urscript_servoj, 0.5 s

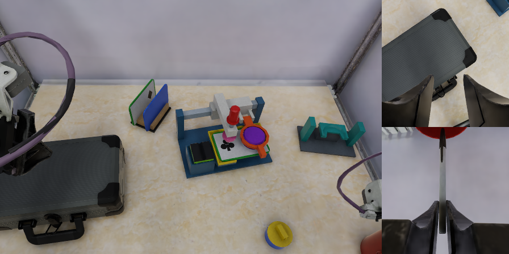R joints -23 70 76 -89 24 -104, 153 -480 251, -6 -41 -91, 98 -17 1, 7. L joints 2 63 83 -63 20 18, 269 267 321, 70 -32 -64, -43 -90 -1, 38. Camera 8 5 719, 61 -2 -79, -1 -100 2
servoj([-0.4022, 1.2159, 1.3291, -1.5449, 0.4147, -1.8196]) # right
rq_move(233) # right
servoj([0.0264, 1.0945, 1.4546, -1.0929, 0.3502, 0.3131]) # left
rq_move(142) # left

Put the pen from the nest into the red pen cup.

servoj([-0.4030, 1.1636, 1.0476, -1.3150, 0.4189, -1.8220]) # right
rq_move(255) # right
